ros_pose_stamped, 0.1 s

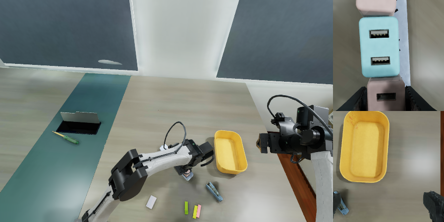R 277 -353 314, 50 -2 -87, 2 -100 3, 81. L 283 -31 69, 30 14 -94, 62 -78 8, 27. Camera -80 39 838, 69 2 -73, 7 -100 3
right_pose: {position: {x: 0.2774, y: -0.3535, z: 0.3138}, orientation: {x: 0.966, y: 0.012, z: 0.258, w: 0.014}}
right_gripper: {position: 0.0812}
left_pose: {position: {x: 0.2830, y: -0.0312, z: 0.0687}, orientation: {x: -0.930, y: -0.328, z: -0.166, w: 0.015}}
left_gripper: {position: 0.0266}

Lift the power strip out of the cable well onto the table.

right_pose: {position: {x: 0.2774, y: -0.3534, z: 0.3139}, orientation: {x: 0.966, y: 0.012, z: 0.258, w: 0.014}}
left_pose: {position: {x: 0.2836, y: -0.0257, z: 0.0644}, orientation: {x: -0.927, y: -0.324, z: -0.183, w: 0.038}}
left_gripper: {position: 0.0000}
